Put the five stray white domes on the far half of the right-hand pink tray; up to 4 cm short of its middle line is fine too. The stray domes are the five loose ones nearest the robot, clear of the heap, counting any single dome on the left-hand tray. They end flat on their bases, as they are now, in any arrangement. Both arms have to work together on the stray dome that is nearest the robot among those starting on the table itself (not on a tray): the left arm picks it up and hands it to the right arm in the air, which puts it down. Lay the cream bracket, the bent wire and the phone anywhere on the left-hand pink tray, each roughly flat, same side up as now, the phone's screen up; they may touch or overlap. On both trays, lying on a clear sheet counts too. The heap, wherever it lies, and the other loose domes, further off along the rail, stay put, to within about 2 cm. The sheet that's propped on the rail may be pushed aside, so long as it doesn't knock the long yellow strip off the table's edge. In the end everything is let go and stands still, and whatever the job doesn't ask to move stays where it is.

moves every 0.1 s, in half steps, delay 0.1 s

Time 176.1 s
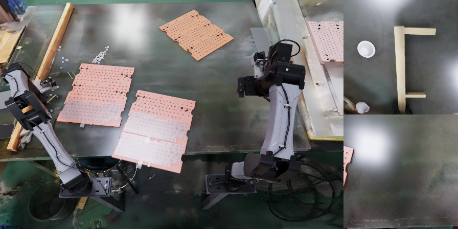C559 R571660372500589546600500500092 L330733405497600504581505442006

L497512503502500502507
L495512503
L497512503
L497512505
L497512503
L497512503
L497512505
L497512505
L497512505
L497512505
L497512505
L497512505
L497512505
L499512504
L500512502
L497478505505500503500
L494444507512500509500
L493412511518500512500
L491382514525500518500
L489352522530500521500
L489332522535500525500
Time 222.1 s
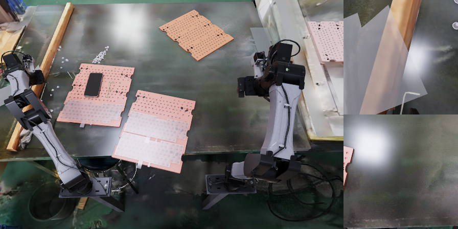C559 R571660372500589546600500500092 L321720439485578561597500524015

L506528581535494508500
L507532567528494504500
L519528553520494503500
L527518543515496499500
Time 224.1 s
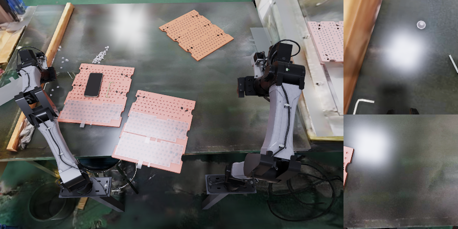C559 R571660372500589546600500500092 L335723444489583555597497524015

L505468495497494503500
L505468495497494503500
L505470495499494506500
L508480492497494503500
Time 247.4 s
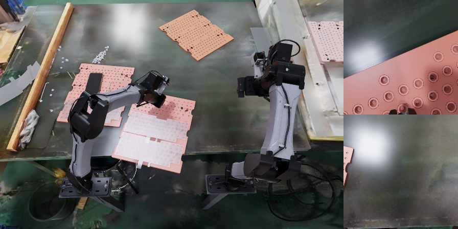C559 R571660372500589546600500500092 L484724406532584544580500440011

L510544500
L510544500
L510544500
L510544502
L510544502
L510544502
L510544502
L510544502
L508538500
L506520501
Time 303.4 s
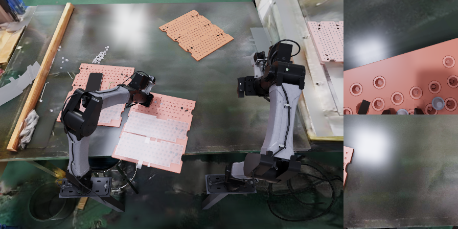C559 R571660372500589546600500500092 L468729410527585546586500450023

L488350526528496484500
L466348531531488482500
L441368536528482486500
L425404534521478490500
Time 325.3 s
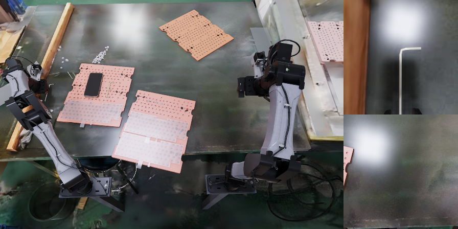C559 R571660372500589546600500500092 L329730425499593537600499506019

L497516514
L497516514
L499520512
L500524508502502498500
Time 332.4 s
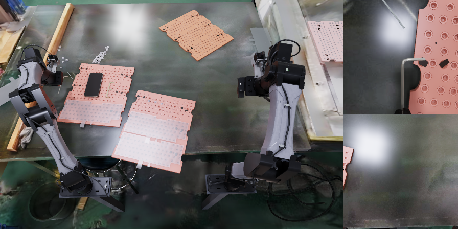C559 R571660372500589546600500500092 L356713427501591541600500499002

L560428518500496502500
L562462516492494500500
L554472516492494500500
L536504521493494503500
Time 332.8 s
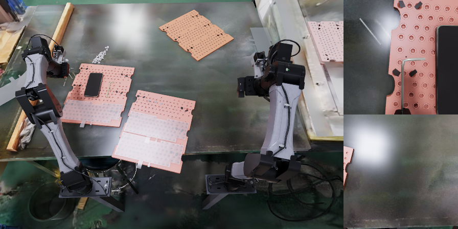C559 R571660372500589546600500500092 L366705432503591541600498497002

L521530517495494503500
L500544525499494506500
L494552534503494507500
L492540533506494508500
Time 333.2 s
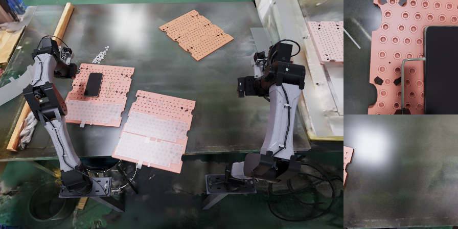C559 R571660372500589546600500500092 L371713434505593536600496496002

L491528531508494508500
L493510531510494509500
L492502533510494509500
L495504532508494508500
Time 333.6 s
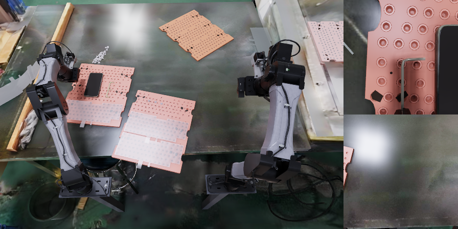C559 R571660372500589546600500500092 L370722436505593535600496496002

L497508530508494508500
L497500532510494509500
L497490532512496509500
L497488530510496509500
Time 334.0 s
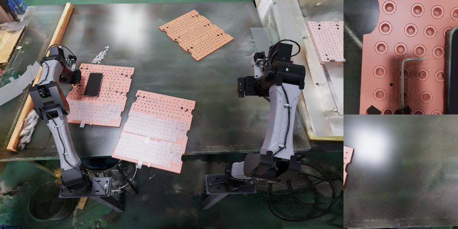C559 R571660372500589546600500500092 L370727438505594535600496497002

L497486524508496508500
L497488524508496508500
L498482526510496509500
L498486528508496508500
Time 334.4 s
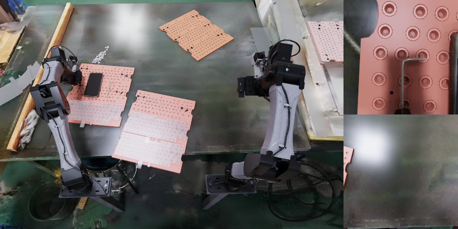C559 R571660372500589546600500500092 L370730439505593535600496497002

L498488526508494508500
L499488522506494508500
L500486518506494508500
L500486516506496508500
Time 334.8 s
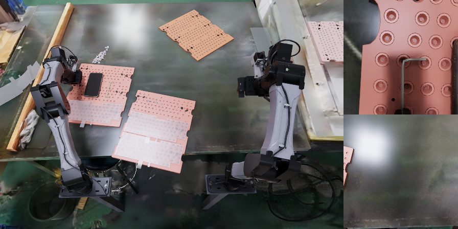C559 R571660372500589546600500500092 L370730440505593537600496497002

L500486516506496508500
L500486516505496507500
L501486515505496507500
L499486514505496507500
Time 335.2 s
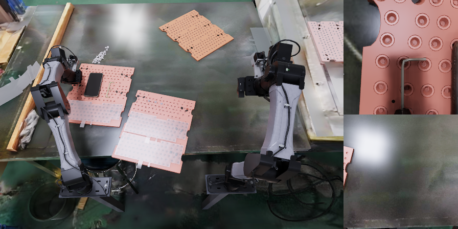C559 R571660372500589546600500500092 L370730441505593537600496497002

L499486514505496507500
L499486514505496507500
L499486514505496507500
L499486514505496507500
L501486515505496507500
L501486513505496505500
L500486510505498503500
L496486507
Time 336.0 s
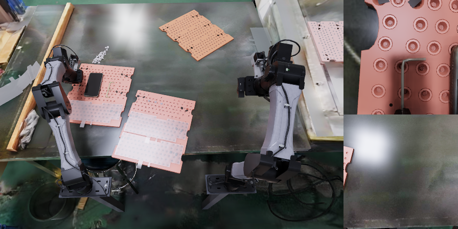C559 R571660372500589546600500500092 L371730442502593537600498498002

L495486505
L495488505
L495488503
L495488503
L495488503
L495488503
L495488503
L495488503
L495488503
L495488503
L495488503502498502524
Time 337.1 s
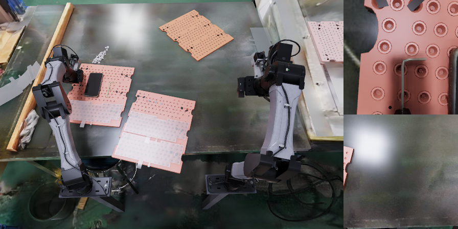C559 R571660372500589546600500500092 L371730442502592538600498498002

L495488503502498502524
L495488503502498500514
L498488502
L498488502
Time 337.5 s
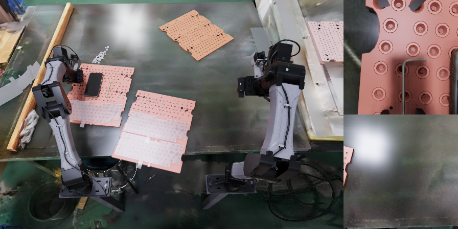C559 R571660372500589546600500500092 L370730442502592538600499498025

L498488502
L498488502
L498488502
L498488502
L498488502
L497454503508500502500
L496420507516500504500
L492390508521500507500
L490358510529500509500
L467326501535494510500
L467344499531494509500
L453346491531492509500
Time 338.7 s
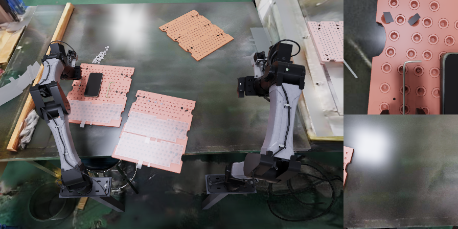C559 R571660372500589546600500500092 L370720443500590544600501498025

L441388480525478506500
L437416471522464503500
L441430470520454503500
L450430478524448503500
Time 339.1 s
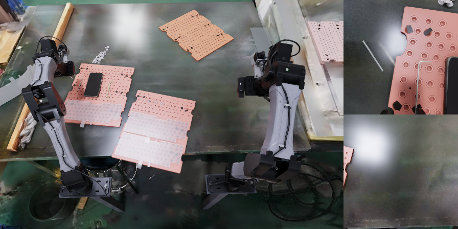C559 R571660372500589546600500500092 L364712441494587549600502508025

L451428483526446504500
L449428480528442502500
L447426482528442504500
L445428479528440504500
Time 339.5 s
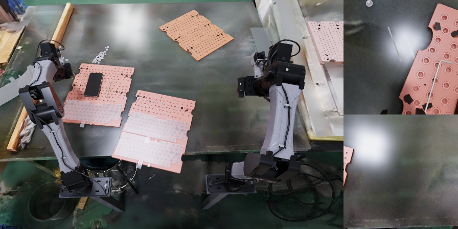C559 R571660372500589546600500500092 L360713437483586549595501532025

L442428476528440504500
L443432473528440504500
L443432471528440504500
L442432468528438504500
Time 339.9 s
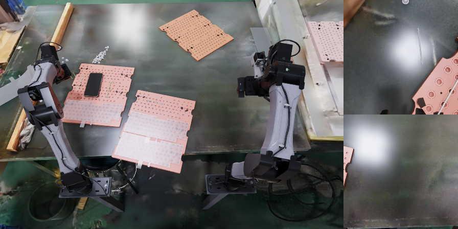C559 R571660372500589546600500500092 L355713434471583546583498555025

L440434468526438504500
L440434466526438504500
L441438464525438506500
L441444462523436505500
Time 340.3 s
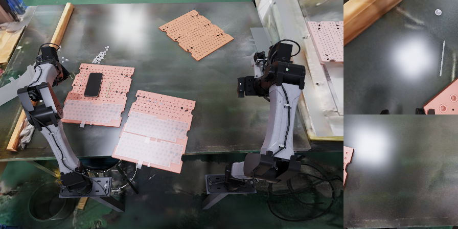C559 R571660372500589546600500500092 L350713431459581542566494575025

L443452460521438505500
L446460459520438503500
L442476456510452502500
L439494451502464502500
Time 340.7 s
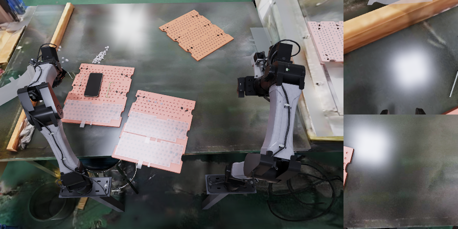C559 R571660372500589546600500500092 L345712428449578536544488589025

L441512454494474501500
L444530456489480502500
L461526466489486502500
L468526470487490501500
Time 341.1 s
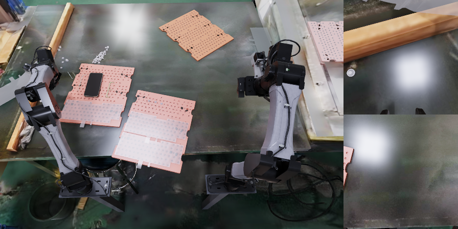C559 R571660372500589546600500500092 L338715424447579530534488593025

L472520471489490502500
L470520471489490502500
L469510472491490502500
L469506474493492503500
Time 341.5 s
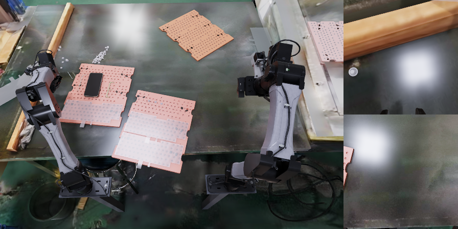C559 R571660372500589546600500500092 L337721422448581525532491594025

L471502475493492503500
L472502477493492503500
L472506477493492503500
L472506477493492503500
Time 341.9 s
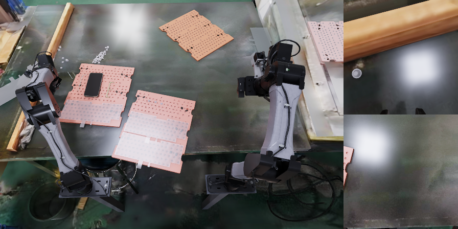C559 R571660372500589546600500500092 L336723421448582523531493595025

L472504477493492503500
L474500478493492503500
L476494480495494503500
L478490481495494505500
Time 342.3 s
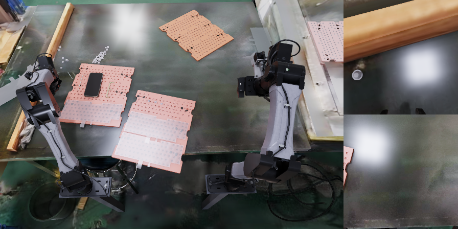C559 R571660372500589546600500500092 L335726421448583521530494595025

L478488481495494505500
L480488481495494505500
L480488481495494505500
L480488481495494505500
L480488481495494503500
L480488481495494503500
L481490483497494503500
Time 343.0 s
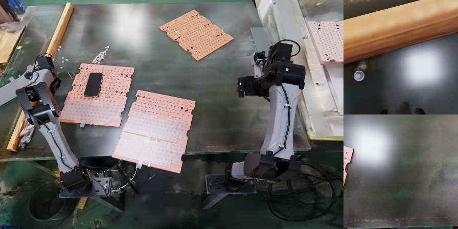C559 R571660372500589546600500500092 L334726420448583521529495595025

L485492484497496503500
L487494485497496503500
L487494485
L487494485
L487494485
L487494485
L489494487
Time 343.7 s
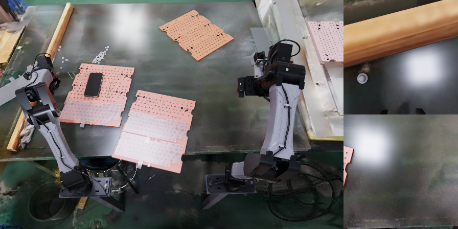C559 R571660372500589546600500500092 L333725420447583520529495596025

L494494490
L499496494
L503496495
L503496495
